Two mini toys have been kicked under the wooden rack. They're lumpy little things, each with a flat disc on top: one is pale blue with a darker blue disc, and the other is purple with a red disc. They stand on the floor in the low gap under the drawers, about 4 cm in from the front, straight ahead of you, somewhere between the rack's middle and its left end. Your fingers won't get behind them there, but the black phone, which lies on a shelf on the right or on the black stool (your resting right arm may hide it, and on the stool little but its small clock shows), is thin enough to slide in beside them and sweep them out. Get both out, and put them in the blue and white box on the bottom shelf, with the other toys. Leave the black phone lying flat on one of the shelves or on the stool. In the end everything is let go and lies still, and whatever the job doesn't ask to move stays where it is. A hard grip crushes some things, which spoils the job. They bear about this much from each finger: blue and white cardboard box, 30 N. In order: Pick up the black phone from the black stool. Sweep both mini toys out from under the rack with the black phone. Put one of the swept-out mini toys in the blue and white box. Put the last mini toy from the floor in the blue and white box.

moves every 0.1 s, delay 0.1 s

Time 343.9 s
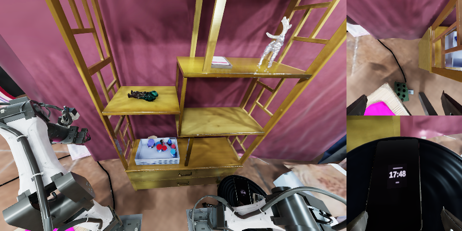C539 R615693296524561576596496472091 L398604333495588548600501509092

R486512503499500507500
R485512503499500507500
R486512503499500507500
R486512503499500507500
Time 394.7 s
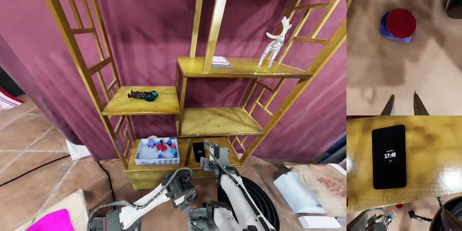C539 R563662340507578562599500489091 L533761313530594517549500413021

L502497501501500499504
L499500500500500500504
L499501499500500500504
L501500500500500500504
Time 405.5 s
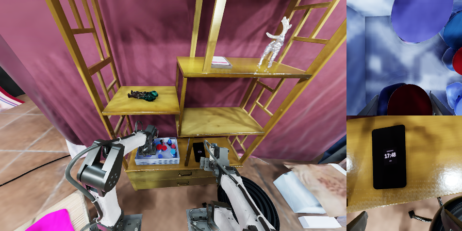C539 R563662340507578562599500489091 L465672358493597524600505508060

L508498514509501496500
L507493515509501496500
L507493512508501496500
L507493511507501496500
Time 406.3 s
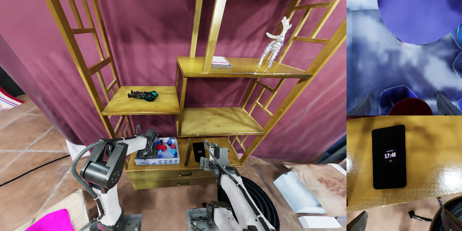C539 R563662340507578562599500489091 L465678358493596525600505508080

L508484511507501496500
L508484511507501496500
L508484511507501496500
L508484511507501496500
L508484511507501496500
L508484511507501496500
L508484511507501496500
L508484511507501496500
L508484511507501496500
L508484511507501496500
L508484511507501496500
L500500500500500500500
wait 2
L502499502
L502491504
L503483505502500499500
L503468506503500498500
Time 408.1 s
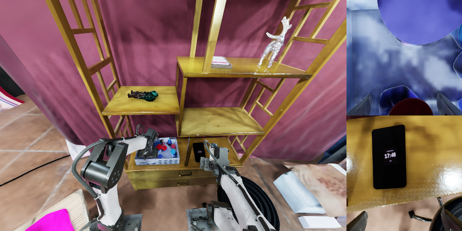C539 R563662340507578562599500489091 L465678358493597524600505508080

L504453508505500498500
L506440515508500497500
L509428524512500495500
L511419514517498491500
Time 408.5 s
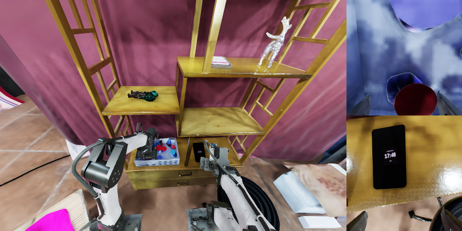C539 R563662340507578562599500489091 L464674353490599512599510507080

L510413500521497489500
L511425481524497490500
L511444467524498493500
L511462461520499495500
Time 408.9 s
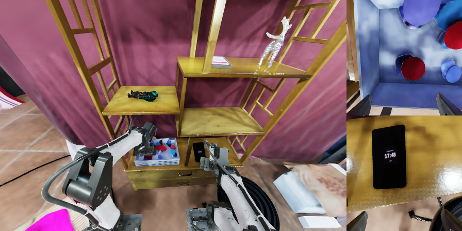C539 R563662340507578562599500489091 L465658347493598521600505508080

L510465470519499496500
L508465485517498495500
L506467494516498495500
L504472500513498495500
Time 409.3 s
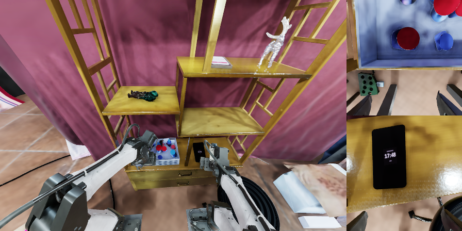C539 R563662340507578562599500489091 L467655334494596528600504506080

L503475503511498495500
L503475506511498495500
L504475506511498495500
L504475506511498495500
L504475506511498495500
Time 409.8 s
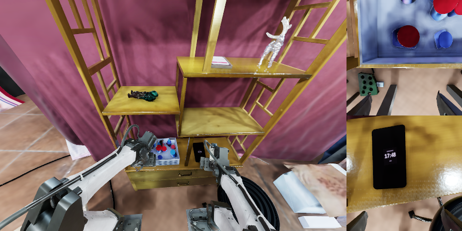C539 R563662340507578562599500489091 L467654333494595530600504506080

L503477506510498495500
L503482506508499497500
L502488505505500498500
L502493505503500499500
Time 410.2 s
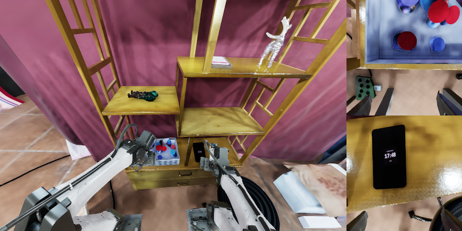C539 R563662340507578562599500489091 L467650334496593536600501508080

L502494504
L502494504
L502495503
L501496503
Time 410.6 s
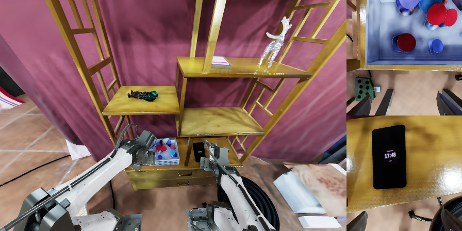C539 R563662340507578562599500489091 L468649334497593537600500508080

L501498501
hold
hold
hold
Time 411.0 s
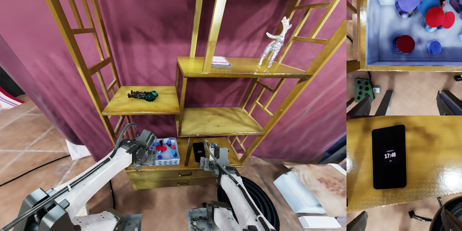C539 R563662340507578562599500489091 L468648335497593538600500508080

hold
hold
hold
hold
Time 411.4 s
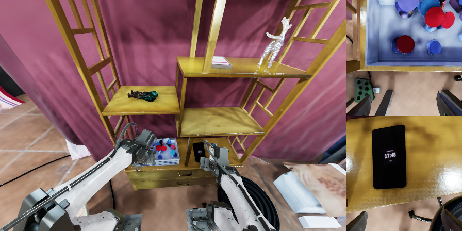C539 R563662340507578562599500489091 L468648335497593538600500508080

hold
hold
hold
hold
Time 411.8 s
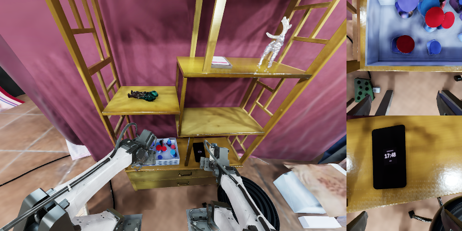C539 R563662340507578562599500489091 L468648335497593538600500508080

hold
hold
hold
hold
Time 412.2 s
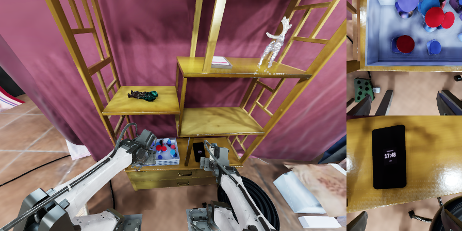C539 R563662340507578562599500489091 L468648335497593538600500508080

done
